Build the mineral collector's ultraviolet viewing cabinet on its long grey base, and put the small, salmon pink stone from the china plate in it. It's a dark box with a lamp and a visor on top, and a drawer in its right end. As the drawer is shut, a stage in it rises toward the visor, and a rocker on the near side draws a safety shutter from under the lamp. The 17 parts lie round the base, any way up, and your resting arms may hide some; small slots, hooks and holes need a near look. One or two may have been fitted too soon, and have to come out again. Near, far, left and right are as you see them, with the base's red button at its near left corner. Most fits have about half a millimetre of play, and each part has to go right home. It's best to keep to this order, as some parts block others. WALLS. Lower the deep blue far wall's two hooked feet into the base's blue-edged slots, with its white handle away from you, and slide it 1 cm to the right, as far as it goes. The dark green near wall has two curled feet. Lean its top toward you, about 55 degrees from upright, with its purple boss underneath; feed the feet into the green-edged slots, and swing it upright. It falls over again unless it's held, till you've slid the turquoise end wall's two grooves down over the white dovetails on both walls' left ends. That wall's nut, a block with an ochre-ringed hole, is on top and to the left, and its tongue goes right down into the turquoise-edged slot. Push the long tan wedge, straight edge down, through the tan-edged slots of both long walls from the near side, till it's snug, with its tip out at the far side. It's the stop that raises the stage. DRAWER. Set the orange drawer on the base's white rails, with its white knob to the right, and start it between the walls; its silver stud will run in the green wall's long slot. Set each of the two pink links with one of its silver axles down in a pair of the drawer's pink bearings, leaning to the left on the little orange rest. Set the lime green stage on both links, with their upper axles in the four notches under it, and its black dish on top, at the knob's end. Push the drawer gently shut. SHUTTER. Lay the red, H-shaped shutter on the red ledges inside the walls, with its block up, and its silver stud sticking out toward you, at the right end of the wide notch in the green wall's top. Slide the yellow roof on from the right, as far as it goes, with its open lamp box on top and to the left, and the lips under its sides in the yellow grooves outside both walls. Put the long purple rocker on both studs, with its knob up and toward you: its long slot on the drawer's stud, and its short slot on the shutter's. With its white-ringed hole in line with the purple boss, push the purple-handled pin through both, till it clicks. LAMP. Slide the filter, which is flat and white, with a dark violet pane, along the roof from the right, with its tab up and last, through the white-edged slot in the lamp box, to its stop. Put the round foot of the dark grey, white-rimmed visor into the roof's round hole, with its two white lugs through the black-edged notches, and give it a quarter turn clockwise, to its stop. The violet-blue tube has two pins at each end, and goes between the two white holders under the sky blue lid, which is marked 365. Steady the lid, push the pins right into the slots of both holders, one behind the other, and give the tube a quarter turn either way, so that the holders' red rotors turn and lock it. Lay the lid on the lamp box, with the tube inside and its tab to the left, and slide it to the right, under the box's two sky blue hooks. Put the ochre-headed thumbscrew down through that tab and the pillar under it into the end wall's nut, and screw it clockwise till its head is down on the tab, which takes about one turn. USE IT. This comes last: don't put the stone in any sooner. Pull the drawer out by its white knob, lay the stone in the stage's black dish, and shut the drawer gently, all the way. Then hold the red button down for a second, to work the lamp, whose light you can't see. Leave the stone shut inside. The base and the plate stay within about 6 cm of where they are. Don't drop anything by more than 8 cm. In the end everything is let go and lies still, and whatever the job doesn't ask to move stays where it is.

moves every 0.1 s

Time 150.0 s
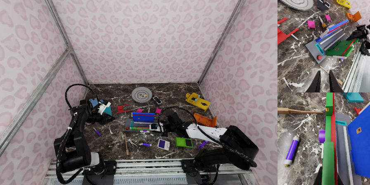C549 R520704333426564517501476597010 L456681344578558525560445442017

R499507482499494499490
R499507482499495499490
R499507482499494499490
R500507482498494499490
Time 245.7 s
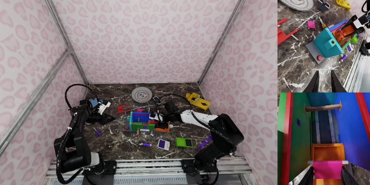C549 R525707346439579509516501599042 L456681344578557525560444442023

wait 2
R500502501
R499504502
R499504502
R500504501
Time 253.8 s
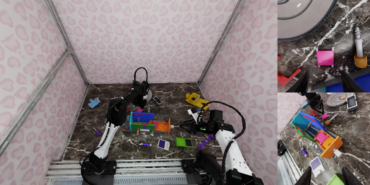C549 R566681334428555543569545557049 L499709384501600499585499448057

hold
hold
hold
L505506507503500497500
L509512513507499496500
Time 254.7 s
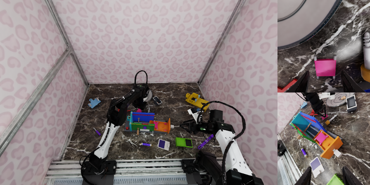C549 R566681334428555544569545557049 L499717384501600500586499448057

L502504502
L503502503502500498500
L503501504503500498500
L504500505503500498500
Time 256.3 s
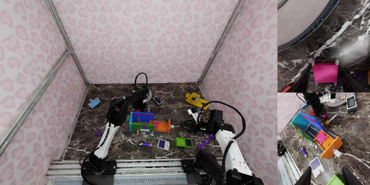C549 R566681334428555544569545557049 L499721383500600499586499448057

L500503501
L500503501
L500503501
L501503500
L501503500
L500503501
L500503501
L501503501
L501503500
L501503500
L500503501
L500502501
L500503501
L501502500
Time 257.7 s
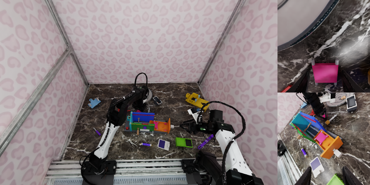C549 R566681334428555544569545556049 L499721383501600499586499448057

L501502500500500500460
L501502500500500500460
L500502499499500500460
L500502498499500500460
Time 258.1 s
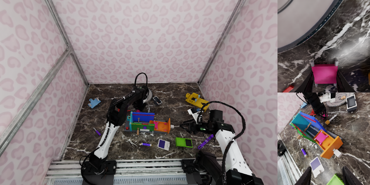C549 R566682334428555544569545556049 L499721384500600500586500448040

L500502498499500500460
L500502498
L500502498
L500502498
L500502498
L500502498
L500502498
L500502498
L500502498
L500502498
L500502498
L500502498
L500502498
L500502498
R501489520515497495522 L496493491496500502490
R502478541529493490522 L492484483492500503490
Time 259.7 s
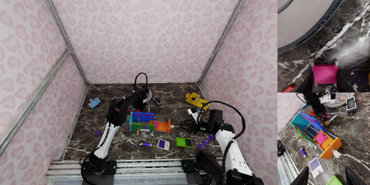C549 R565681336429554545569541560064 L499721383500600500586500448040

R491463558541486487512 L509467493496498492490
R481452569548482487500 L527450505500497481490
R466438571553479488500 L540425511505495466490
R458431569555479491500 L545405510507495456490
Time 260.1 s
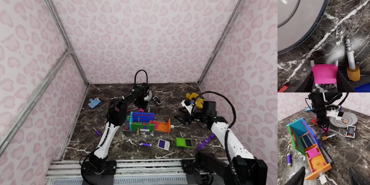C549 R557673352423544547556510582071 L506714384517598498585484450040

R448426559556479494500 L535388501507496452490
R443426552555480497500 L528371498509497450490
R440433539549482500500 L521366492511500451490
R440438529544483503500 L517369484511503452490
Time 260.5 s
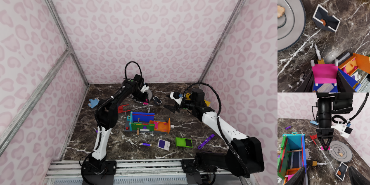C549 R537659365413526541534471590071 L512686383557582506574452453040

R448449519535487504500 L510384476510506458490
R456457512528489504500 L503394473510507463490
R470467508520493504500 L498410474510506471490
R480475506514496503500 L494421475510505477490
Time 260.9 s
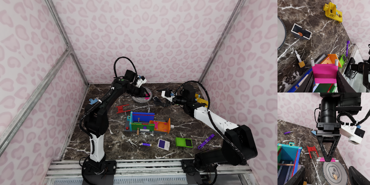C549 R523651367407516533523454586071 L513663378579561508556434449040

R490480506510499502500 L494437480509504484490
R495483506508500502500 L494449484508503488490
R498484506507501502500 L496460489507502491490
R498485506506501502500 L496468490506501493490
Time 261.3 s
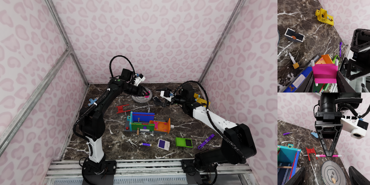C549 R522650367407514533522452585071 L512657375584554508550431447040

R498486506506501501500 L497468492506501494490
R499487506506501501500 L497467492507501495490
R499488505505501501500 L497465493508501495490
R499492503503501501500 L497465493508501495490
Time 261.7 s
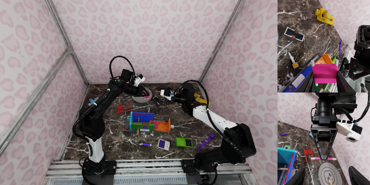C549 R522647368407512534523449583071 L512656374584554508549431447040

R499496501 L497467493507501495490
L498475496506501496490
L499486500503501498490
L500496502
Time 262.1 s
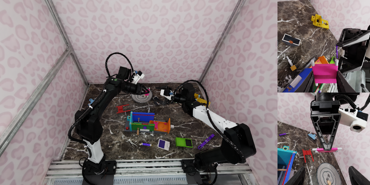C549 R521647369407511534523448582071 L511647373586549510545432442040

L500503502
L500508501
L500509501
L500509501
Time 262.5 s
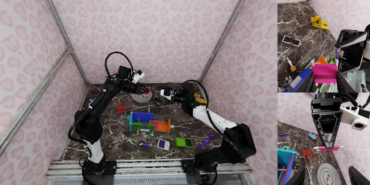C549 R521647369407511534523448582071 L511647373587549511545433441040

L500508501
L501508501
L501506502
L501503501
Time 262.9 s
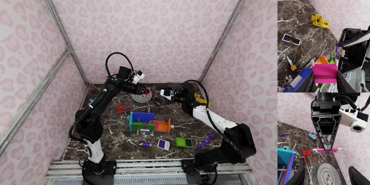C549 R521647369407511534523448582071 L511648373586550509546432442040

hold
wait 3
R496501505500501500500
R491502510500502499500
R484503512
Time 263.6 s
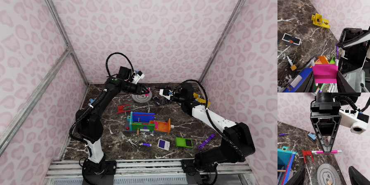C549 R519647370407512534523448582071 L511649373586550509546432443040

R483503511499501499500
R487503508
R490502507
R492501507
